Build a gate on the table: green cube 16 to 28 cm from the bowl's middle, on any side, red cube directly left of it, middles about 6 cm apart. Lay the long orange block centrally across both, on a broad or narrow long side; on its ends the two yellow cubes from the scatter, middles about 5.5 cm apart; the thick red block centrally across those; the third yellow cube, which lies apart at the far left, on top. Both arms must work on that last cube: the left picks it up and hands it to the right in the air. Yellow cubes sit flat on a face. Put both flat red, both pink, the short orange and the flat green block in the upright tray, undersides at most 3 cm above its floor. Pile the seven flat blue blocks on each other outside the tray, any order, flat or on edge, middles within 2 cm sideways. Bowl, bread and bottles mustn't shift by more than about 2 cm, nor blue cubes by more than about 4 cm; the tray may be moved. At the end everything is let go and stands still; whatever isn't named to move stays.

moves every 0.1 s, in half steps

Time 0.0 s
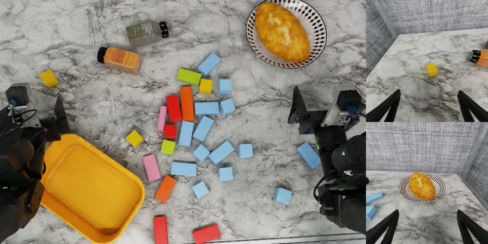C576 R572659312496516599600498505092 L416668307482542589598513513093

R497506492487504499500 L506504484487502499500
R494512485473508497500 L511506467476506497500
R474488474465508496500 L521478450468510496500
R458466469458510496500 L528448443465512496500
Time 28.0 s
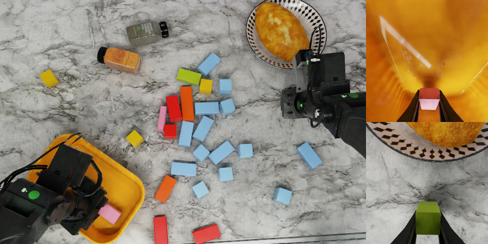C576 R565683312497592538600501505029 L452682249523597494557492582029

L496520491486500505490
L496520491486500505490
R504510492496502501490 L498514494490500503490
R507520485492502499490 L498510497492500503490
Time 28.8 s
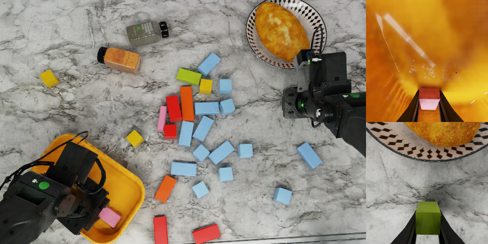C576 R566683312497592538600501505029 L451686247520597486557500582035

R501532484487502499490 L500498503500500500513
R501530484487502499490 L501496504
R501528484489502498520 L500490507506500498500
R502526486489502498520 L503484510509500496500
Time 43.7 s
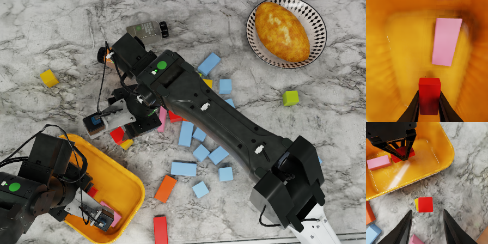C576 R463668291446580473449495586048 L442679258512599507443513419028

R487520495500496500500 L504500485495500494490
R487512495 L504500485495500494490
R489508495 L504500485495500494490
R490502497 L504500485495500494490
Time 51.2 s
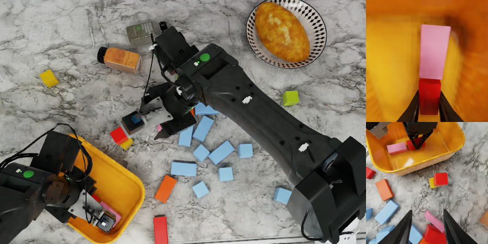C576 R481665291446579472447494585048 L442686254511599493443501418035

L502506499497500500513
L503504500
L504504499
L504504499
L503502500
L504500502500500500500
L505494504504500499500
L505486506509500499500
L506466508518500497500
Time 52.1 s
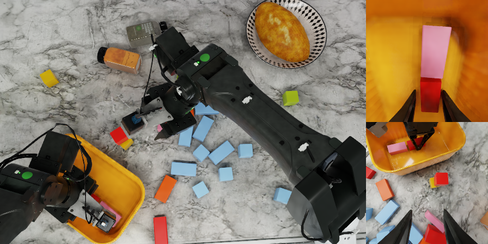C576 R481665291446579472447494585048 L442685254512599494443502418041

L507448507522500496500
L519436489516512501500
L529432469507524510500
L526444471501524512500
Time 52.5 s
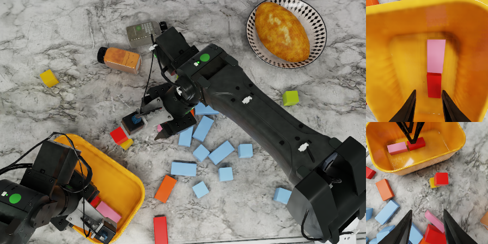C576 R481665290446579472447494585048 L447675253514599504436513424041

L530442476502522513500
L531442478503522515500
L539436479505526514500
R493502500502500496500 L548438485510528510510
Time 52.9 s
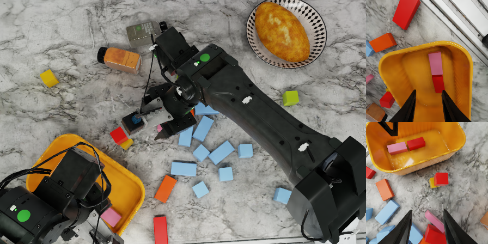C576 R481665290446579472447494585048 L454666249512599505424512436043

R486502500503500493500 L552444487513528511510
R482504503504502492500 L552454490511526509505
R463504500505502487500 L559470492513526508500
R450514496506502481500 L567482494516528506500
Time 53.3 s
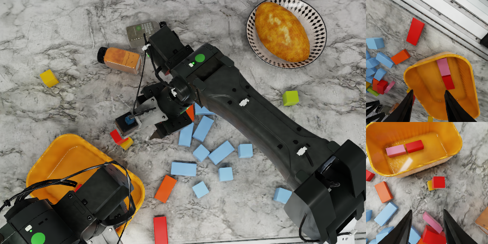C576 R477662290447580474447492584048 L464659246511599508414513451050

R450520496505502479500 L563488495515524504500
R446528497506504478500 L569500497517524500500
R441532500506504478500 L578508498519526499500
R445532505508506480500 L574514501519524499500
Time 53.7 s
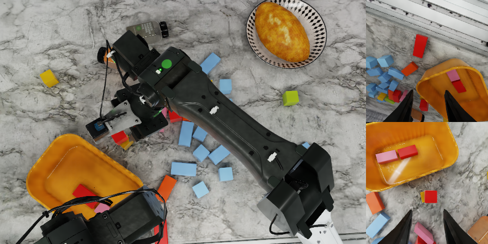C576 R466662290451584477445491583048 L473660242510599510406513468050

R460544502504504485500 L579522497518528497500
R478554501498506487500 L581526496519528496500
R489552505497506490500 L575526495518526494500
R493542510499504491500 L565540495516524496500
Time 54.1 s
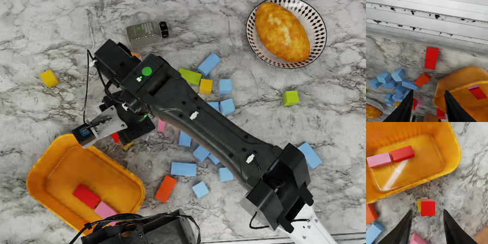C576 R461667288454586476446494584048 L484664238513598514403515483050

R495528511501504494500 L552548500513518498500
R495518511 L542554500512516499500
R497516510 L534538503509512499500
R499516508 L521532505507508500500
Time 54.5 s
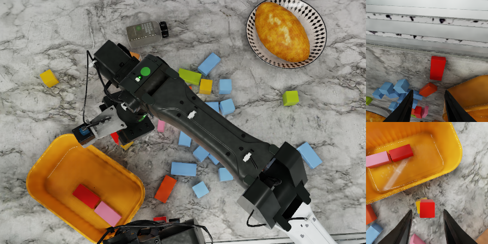C576 R461668289455586476446495584048 L488671237513598515402515490050

R499516508 L512528506506504501500
R499516508 L504532502505504504500
R497516507 L500530500505504506500
R497514507 L503526500503504505500
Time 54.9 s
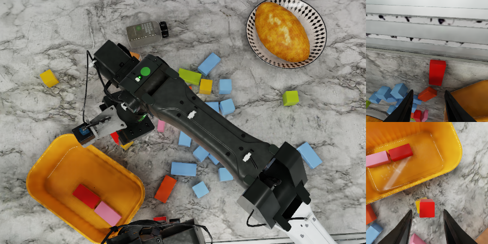C576 R461668289455586477446495584048 L487675237512598514401514490050

R499514506 L504524502503504505500
R499514506 L501524502503502505500
R499516506 L500524500503502505500
R499516506 L500520500503502505500
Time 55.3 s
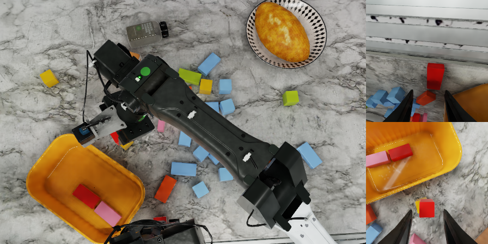C576 R461668289455586477446495584048 L487678236511599514401512491050

R499516506 L504514502505502504500
R499516506 L505510504505502504500
R499514506 L505510504
R499516506 L503510505
R499516506 L505508504
R499516506 L505508504
R499516506 L505508504
R499516506 L505508504
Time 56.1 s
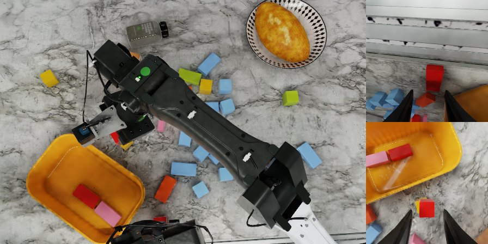C576 R461668289455586477446495584048 L487678236510599514401511491050

R499514506 L503508505
R499516506 L503506505
R499516506 L503502505
R499514506 L502500503
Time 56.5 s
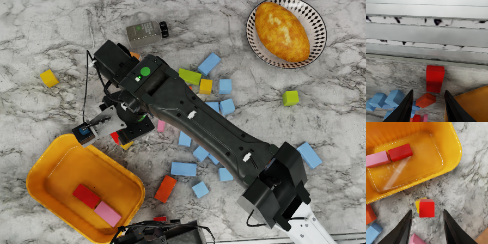C576 R461668289455586477446495584048 L487679236509598515401510492050

R499514506
R499516506
R499516506
R499514506
R499516506
R499516506
R499516506
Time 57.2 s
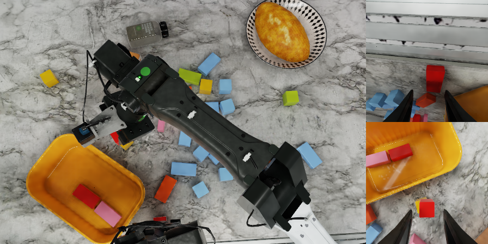C576 R461668289455586477446495584048 L487679237509598515401510492050

R499514506
R499516506
R498514504
R498510504
R498510504
R498510504
R496522505500500497500 L499510498500500503500
R495534506499500496500 L496520498497502507500
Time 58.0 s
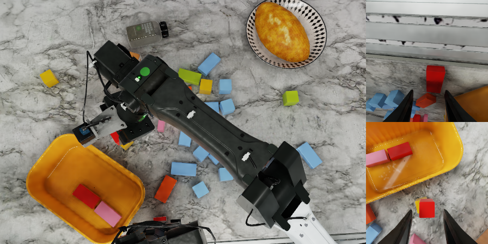C576 R461669289455586477447495584048 L487679237509598516401510492050

R495548506498500494500 L492528496495502511500
R495554503497500492500 L489532495495502513500
R497548502497500492500 L489528495495502511500
R498538501498498494500 L490524497495502511500
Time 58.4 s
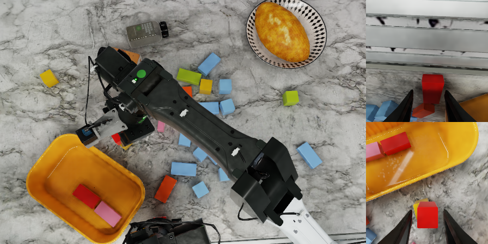C576 R461677289459587474447500585048 L486685236502599513400503492050

R498528501 L492516496497502507500
R498524501500498497500 L492514496497502507500
R498522501 L493510497
R500524500499498496500 L493510497498502504500
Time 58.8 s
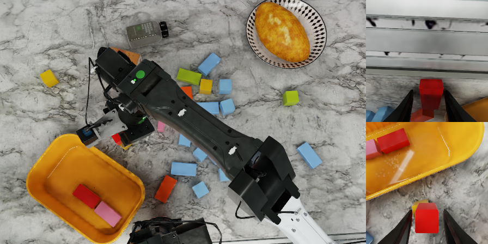C576 R461678289459587474447500585048 L486686236500599513400501492050

R502526499 L493508497498502504487
R502526499 L493508497498502504487
R502518499499498496489 L494508499498502504460
R502518499499498496489 L496506498497502502461
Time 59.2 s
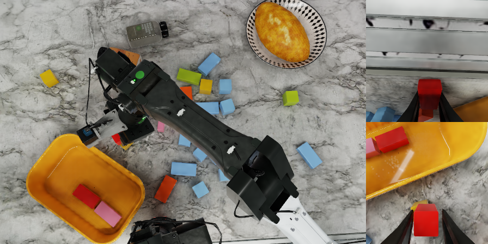C576 R461680290460588473447501585041 L485686236499599513400500492028

R500518500500498497494 L496506498497502502472
R502518499 L496506498497500502472
R502518499 L496506498497500502472
R502518499 L496506498
R503520498499498496463 L499504498498500501490
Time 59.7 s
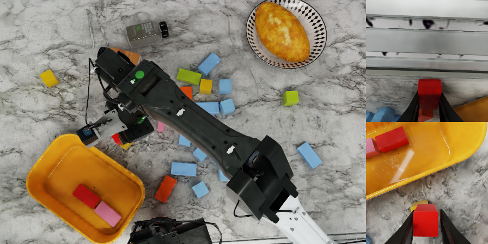C576 R461680290460587473447501585033 L485686236499599513400500493028

R503520498499498496463 L499500498499500498490
R502508499500498497473 L499490498499500496490
R498498501503500500473 L499480498
R502488499503498500473 L495452496501500492490
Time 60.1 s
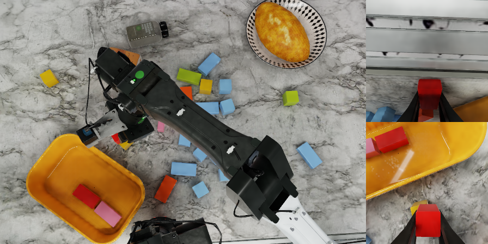C576 R461680290459587473447501585029 L485686236499599513400500493028

R502480496 L490422497503500488490
R505478497 L490422497502500489490
R501446502508500504490 L487400499500500493490
R502412506511500509490 L480386502
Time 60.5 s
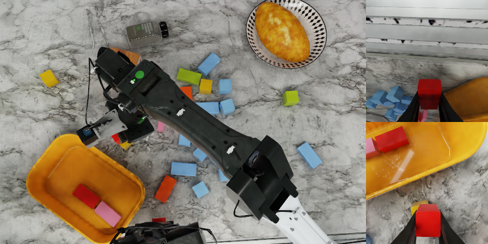C576 R461679289460588473447501585029 L486674236506599515401507493028

R526402516513504511490 L468392511498496501490
R549394527514508512490 L455410523498488501490
R565404529513512511490 L442440522496484505490
R577426536510514507490 L441462528496478505490
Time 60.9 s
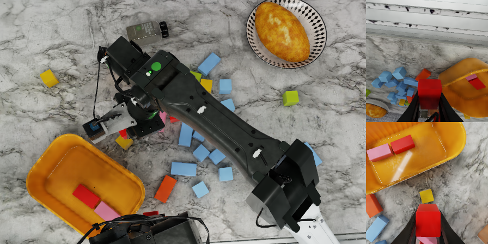C576 R469667291457587478451498587029 L482661240506598516401508486028

R579446532508514504490 L446470531497474500490
R580458522506512501490 L449472539499470496490
R552464514507506503490 L464476526499478496490
R553460516508506504490 L459486529499476496490
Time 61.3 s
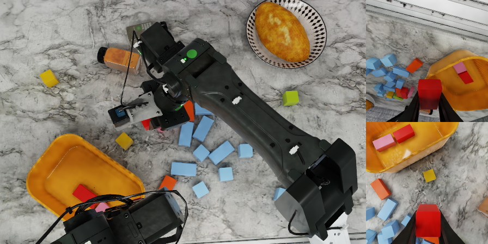C576 R480664295456588481458499591029 L475658246504599517404508474028

R563460519508508504490 L452492537501472494490
R580460519507510503490 L442494549501466494490
R587458526507512503490 L436504551501464494490
R587462526508512504490 L437512550501466494490
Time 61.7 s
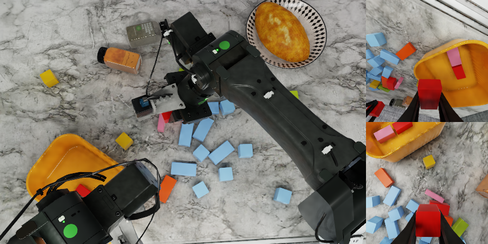C576 R493661298455588484465498594029 L466658254501598518411509456028

R584468521508510504490 L439516549501468494490
R583478519507510503490 L442520549503470493490
R580482522508508504490 L444522552504472492490
R580486522508508504490 L442528554505472494490
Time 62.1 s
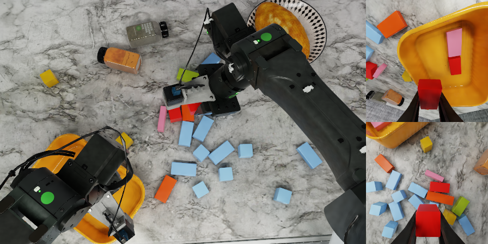C576 R507660302454588489473498596029 L455662263498598518421510440028

R554484513508504504490 L464518538504482495490
R549488514508504504490 L465524537502482496490
R553494516509504506490 L459534539500480497490
R566500517508508504490 L441544548499472498490
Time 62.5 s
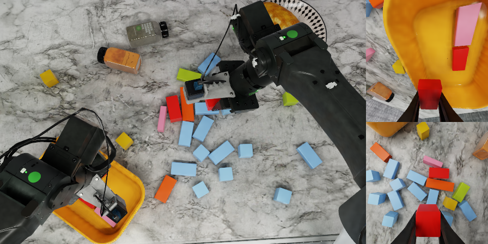C576 R516662304454588491478498597029 L448666269496598519430511430028

R556496516508506504490 L454536535499480498490
R557498518509506506490 L463532534502480496490
R559506517509506506490 L464534533502480496490
R567514514508506504490 L457542536500474497490
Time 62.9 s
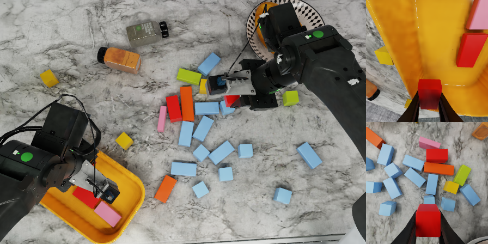C576 R527665307454589495484498599029 L441672275494598518439510422028

R574518521508508504490 L464550518496482498490
R574518524509508506490 L474554501494490499490
R570520521509508506490 L479554488492496499490
R564524521508506504490 L487538489494498499490
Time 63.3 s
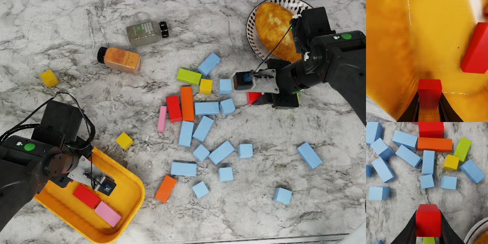C576 R541671311454589499493497600029 L436680276492599514444507418028

R556524519508506504490 L492520496
R545524515508504504490 L500506500
R537528510505502504490
R523522505 L498504497
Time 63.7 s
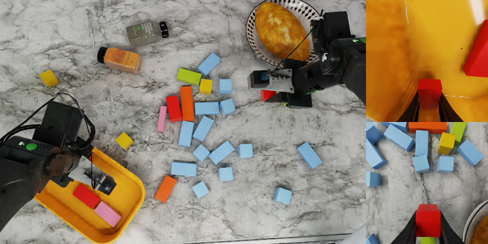C576 R549674313454589505497493600029 L436681276492599515444508418028

R513524501501498504490 L498504494
R505528494498498504490 L498504494
R502532489495498503490 L497504492
R502530489492498503490 L497504492
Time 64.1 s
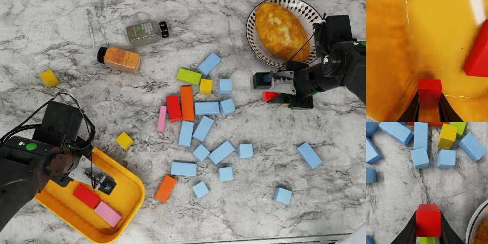C576 R550677313454588505497493600029 L436681276492599515444508418028

R503526490495498503490 L497504492
R505526489495498503490 L498504494
R505524489495498503490 L497504492
R503522490495498503490 L498504494
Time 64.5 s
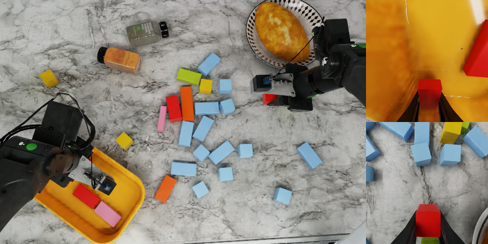C576 R551680313454589503497495600029 L436681276492599515444508418028

R501516492495498503490 L498502494
R500512490 L498502494
R499510491 L498502494
R499510491 L498502494
R499510491 L498502494
R499510491 L498502494
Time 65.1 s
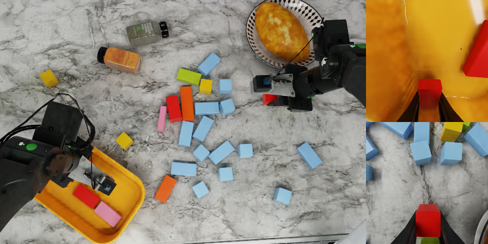C576 R551680313454589503497495600029 L436682276492599514444508418029

R500510490 L497502495
R500508493
R501504494
R499500496
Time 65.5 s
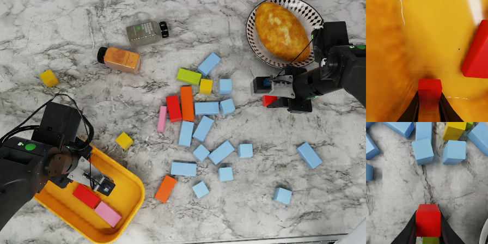C576 R551682312453588502497496600029 L436682276493599514444507418029

hold
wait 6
R500508500 L497506495494500502490
R501518502 L493516490490500503490
R501524502496500501490 L495522489488500504490
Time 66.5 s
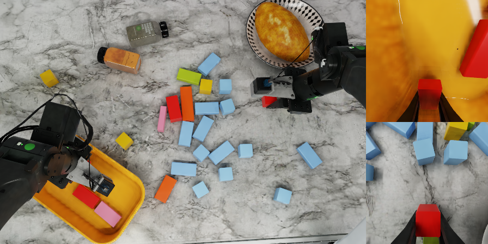C576 R551683312452588501497497600029 L435682275492599512444506417029

R503528500494498499490 L496526488485500503490
R501522502 L497524490488500504490
R500516503499498498490 L499520491490500503490
R501508504 L498512494494500502490
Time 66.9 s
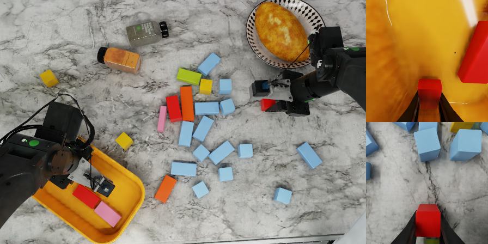C576 R551686311452588497496501600029 L435685274491599508444502417029

R501506504 L499510496494500502490
R499506506 L499510496494502502514
R499504506 L499510496494500502514
R501504504 L499510496494500502513
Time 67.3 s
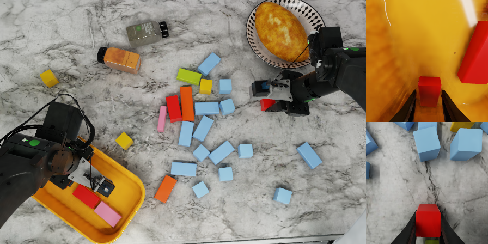C576 R551687311452588498496501600029 L435685274491599508444502417040

R500504503 L499508496
R501504504 L499508496
R500504503 L499508496
R501504504500500500520 L500506497
R501504504500500500520 L500504497496500501500
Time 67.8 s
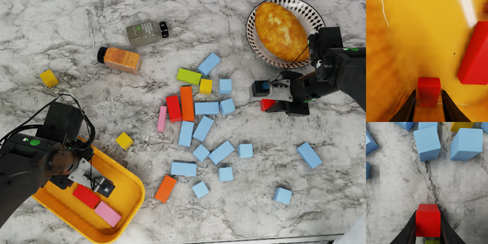C576 R551687311452588497496501600038 L435685274491599507444501417041

R501502504500500500518 L500496500500500500500
R501502504 L501486504504500499500
R500490503503500498500 L499464496509500499500
R501476502 L496444488510500497500
